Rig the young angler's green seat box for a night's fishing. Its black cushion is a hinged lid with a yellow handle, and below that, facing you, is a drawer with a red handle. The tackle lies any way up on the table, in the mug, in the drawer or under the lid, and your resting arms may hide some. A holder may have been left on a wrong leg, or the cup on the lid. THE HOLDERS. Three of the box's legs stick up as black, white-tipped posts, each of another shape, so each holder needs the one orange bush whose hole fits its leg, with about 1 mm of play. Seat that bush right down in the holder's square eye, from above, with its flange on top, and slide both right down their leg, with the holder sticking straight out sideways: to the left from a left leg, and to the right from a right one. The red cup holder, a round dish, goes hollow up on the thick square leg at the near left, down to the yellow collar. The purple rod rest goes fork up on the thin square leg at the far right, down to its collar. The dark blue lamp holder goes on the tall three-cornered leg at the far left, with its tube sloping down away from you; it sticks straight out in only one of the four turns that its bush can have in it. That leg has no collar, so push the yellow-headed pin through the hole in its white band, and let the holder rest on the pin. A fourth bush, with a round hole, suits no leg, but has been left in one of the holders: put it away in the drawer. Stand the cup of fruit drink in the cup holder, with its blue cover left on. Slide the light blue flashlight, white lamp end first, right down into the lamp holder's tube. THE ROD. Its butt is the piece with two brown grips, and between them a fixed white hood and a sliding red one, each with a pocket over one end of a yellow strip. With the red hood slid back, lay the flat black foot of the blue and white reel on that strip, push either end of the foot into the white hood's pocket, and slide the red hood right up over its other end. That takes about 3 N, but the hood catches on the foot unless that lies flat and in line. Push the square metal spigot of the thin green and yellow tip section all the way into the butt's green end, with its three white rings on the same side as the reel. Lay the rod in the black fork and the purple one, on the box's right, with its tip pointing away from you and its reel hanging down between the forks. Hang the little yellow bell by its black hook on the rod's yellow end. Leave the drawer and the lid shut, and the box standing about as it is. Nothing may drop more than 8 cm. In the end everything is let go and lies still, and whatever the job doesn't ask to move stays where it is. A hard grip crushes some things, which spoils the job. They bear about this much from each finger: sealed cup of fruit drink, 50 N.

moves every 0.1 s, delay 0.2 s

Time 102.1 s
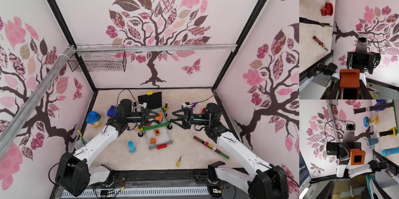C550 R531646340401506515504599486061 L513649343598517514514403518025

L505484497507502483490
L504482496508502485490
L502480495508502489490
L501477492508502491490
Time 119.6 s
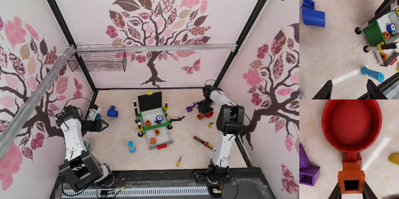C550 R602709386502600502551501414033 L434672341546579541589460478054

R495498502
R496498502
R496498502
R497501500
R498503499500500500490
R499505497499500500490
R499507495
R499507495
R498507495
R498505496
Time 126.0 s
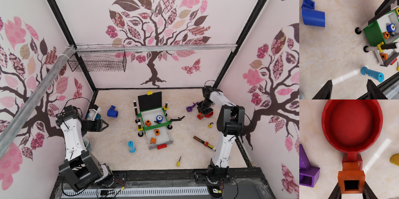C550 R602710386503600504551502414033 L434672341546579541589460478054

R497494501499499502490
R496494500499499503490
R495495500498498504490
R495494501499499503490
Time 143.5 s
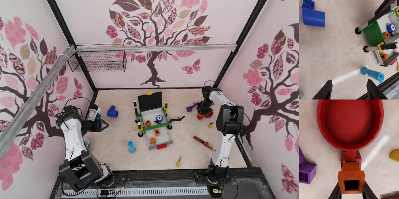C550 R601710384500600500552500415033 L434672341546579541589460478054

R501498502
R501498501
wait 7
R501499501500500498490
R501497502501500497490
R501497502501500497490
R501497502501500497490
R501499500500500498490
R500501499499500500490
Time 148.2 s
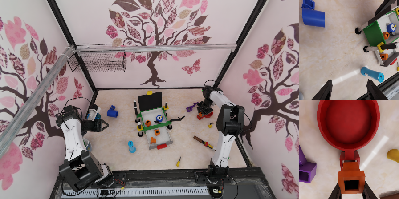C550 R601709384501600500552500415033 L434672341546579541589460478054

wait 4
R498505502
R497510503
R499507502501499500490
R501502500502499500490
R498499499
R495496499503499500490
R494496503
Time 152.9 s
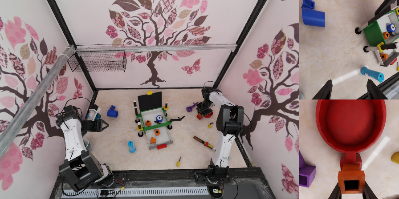C550 R601712384501600501552501415033 L434672341546579541589460478054

R500516501
R500515501
R501516500
R501518500
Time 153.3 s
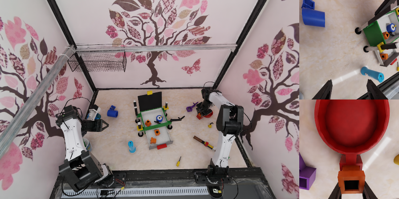C550 R601713385501600502552502414033 L434672341546579541589460478054

R500518499
R500519499
R500520499
R501520499
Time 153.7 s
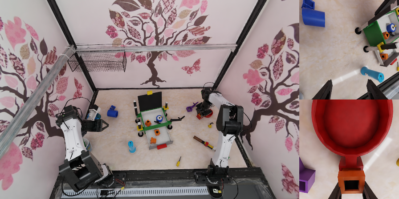C550 R601715385501600503552502414033 L434672341546579541589460478054

R501518499
R500516499497500501490
R500513496496500501490
R500511495496500500490
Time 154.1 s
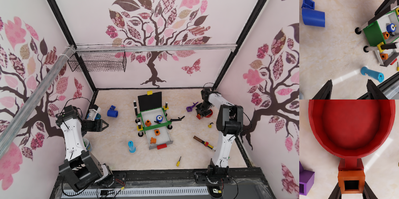C550 R601716385501600504552503414033 L434672341546579541589460478054

R500509495496500500490
R500509496496500500490
R500509496496500500490
R500509496496500500490
R500509496496500500490
R500509496496500500490
R500508497497500500490
R500508497497500500490
R500507497497500500490
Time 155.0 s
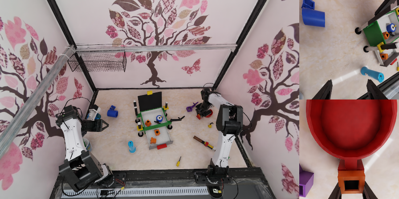C550 R601716385501600503552503414033 L434672341546579541589460478054

R500507497
R500507497
R500507497
R500507497
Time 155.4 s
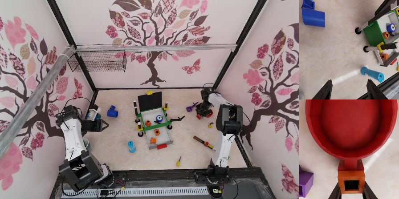C550 R601716385501600503552502414033 L434672341546579541589460478054

R500507497498500500529
R500507497498500500529
R500507497498500500525
R501504497
R501497499
R501496501
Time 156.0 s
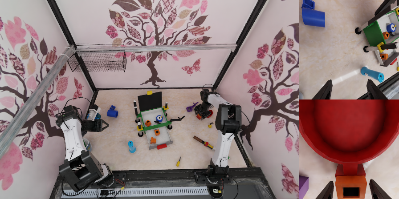C550 R601719384500600500552500414060 L434672341546579541589460478054

R501495502
R501495502
R501495502
R501495501
R501495501
R501495502
R501495502
R501495502
R501496502
R501498502
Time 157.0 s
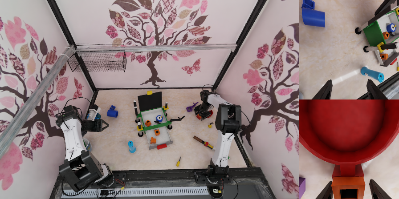C550 R601720383500600499552499414060 L434672341546579541589460478054

hold
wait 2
R500482503501499500500
R501464505503500499500
R500456503505500495500
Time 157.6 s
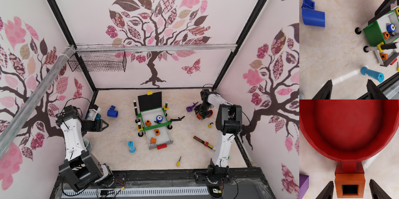C550 R601718384500600501552500414060 L434672341546579541589460478054

R499454498506500490500
R495469494507500485500
R492484494509501481500
R492497495511502478500
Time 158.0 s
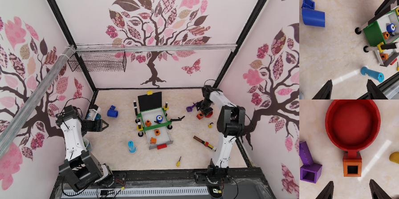C550 R601706386506600508552504415060 L434672341546579541589460478054

R495500499514504476500
R497497505516505476500
R497494508518505477500
R502498510514504483500
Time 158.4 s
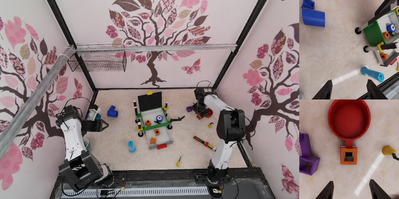C550 R596705381526595515554499416060 L434672341546579541589460478054

R507502510510504489500
R510504510506504493500
R509506508504503495500
R508510505501502497500
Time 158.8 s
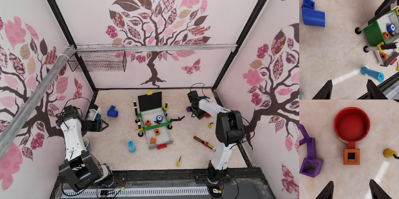C550 R595705382540588525553500415060 L434672341546579541589460478054

R508514503500502497500
R509515502499502497500
R508515501498502497500
R507514501498501498500
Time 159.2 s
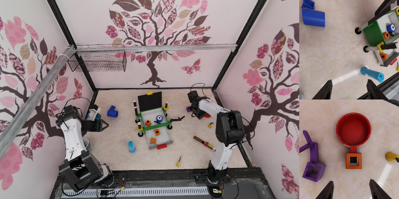C550 R596705384542587528552502415060 L434672341546579541589460478054

R506513500497501498500
R505514500497501498500
R505513499497501498500
R504513499497501498500
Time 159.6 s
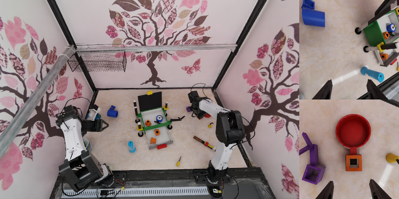C550 R597705384542586528552503414060 L434672341546579541589460478054

R504511499497501498500
R503507499
R502502500
hold
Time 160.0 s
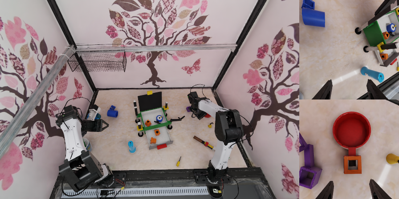C550 R598708384543586526551500414060 L434672341546579541589460478054

hold
hold
hold
R504509503
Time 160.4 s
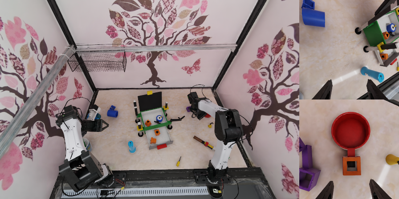C550 R598709384544586525551499414060 L434672341546579541589460478054

R508516505
R509518505
R508519504
R506515506
R505513506
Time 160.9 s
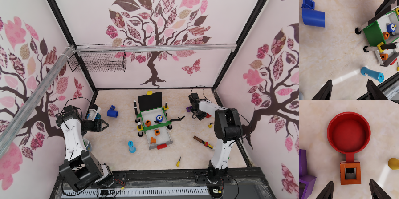C550 R601713384545586524549499413060 L434672341546579541589460478054

R504511506
R503510504
R500507503
R500508503
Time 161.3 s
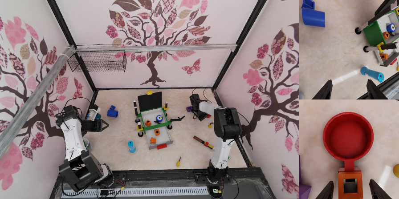C550 R604716386545586525549499413060 L434672341546579541589460478054

R500509503
R502510503
R501509502
R499506501
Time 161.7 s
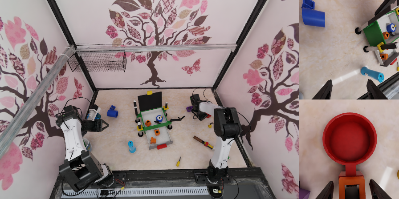C550 R604718387545585525550499413060 L434672341546579541589460478054

R497504501
R497503500
R497504500
R497504500
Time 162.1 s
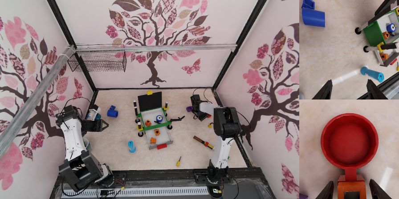C550 R605719387545585525550499413060 L434672341546579541589460478054

R497503500
R497503499
R497502499
R498501500
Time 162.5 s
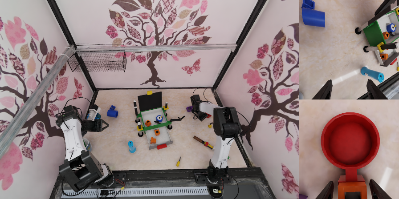C550 R605719387545586525550499414060 L434672341546579541589460478054

hold
hold
R500499501500500500460
R500499500500500500460
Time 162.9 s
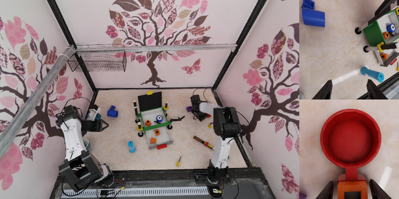C550 R605720387544586525551499414060 L434672341546579541589460478054

R500499501500500500460
R500499501500500500464
R500499501501500500464
R500499501501500500464
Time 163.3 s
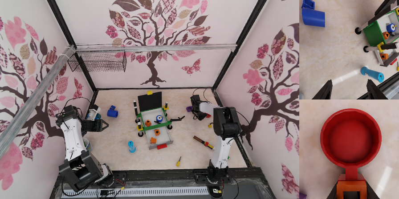C550 R605720387544586525551499414037 L434672341546579541589460478054

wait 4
R497479502502499500490
R494458504503497500490
R482446499503489500490
R471436495504482500490
R461434490504475499490
R458441485501472499490
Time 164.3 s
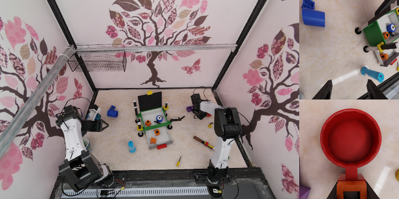C550 R603714387542587526555499416037 L434672341546579541589460478054

R460449482499471498490
R462453480498471498490
R461451482499471498490
R459448483501471499490
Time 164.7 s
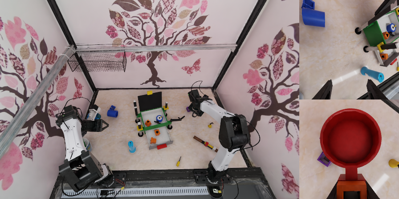C550 R590697385533586540575501434037 L434672341546579541589460478054

R459445486502471500490
R458443487504470500490
R459445486504470500490
R460448484503470500490
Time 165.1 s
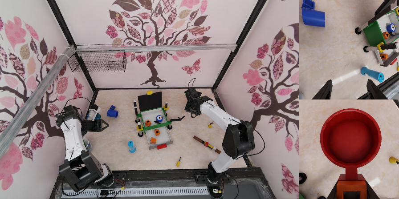C550 R577686380521586546591499459037 L434672341546579541589460478054

R460452483503471500490
R461453483503471501490
R460457483503471501490
R460460483503470501490
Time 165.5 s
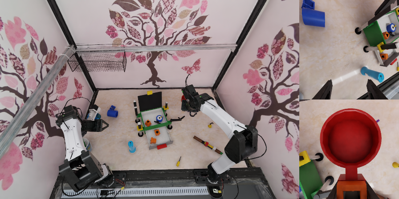C550 R564675377508586550599499487037 L434672341546579541589460478054

R459466484502470501490
R458471484501470501490
R458473484501470501490
R457476484501470501490
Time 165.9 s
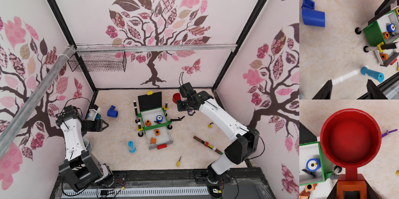C550 R552667373494587550599499515037 L434672341546579541589460478054

R457481484501469501490
R457483484501469501490
R457485484501469501490
R456485484501469502490
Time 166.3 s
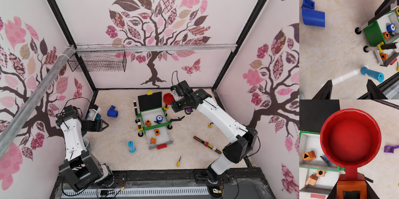C550 R540662369480587545590498543037 L434672341546579541589460478054

R456487483501469502490
R456489482501469503490
R456492482502469503490
R456494481502469503490
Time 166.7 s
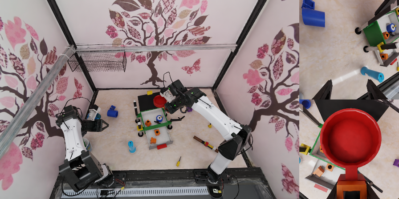C550 R527661365469588537574498567037 L434672341546579541589460478054

R455495481502469503490
R455496482501469504490
R455498481501469504490
R456499480501468504490
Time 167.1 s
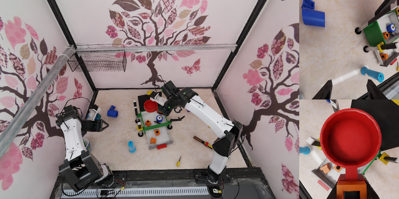C550 R515663361460588526552498585037 L434672341546579541589460478054

R456501479501468504490
R456502478500468505490
R457504478500468505490
R460504478500470504490
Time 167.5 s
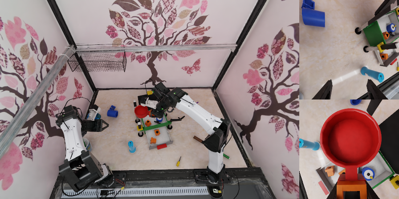C550 R502666357455588514526498597037 L434672341546579541589460478054

R469500481499476504490
R474499483499479504490
R479498485499481504490
R480499486499483504490
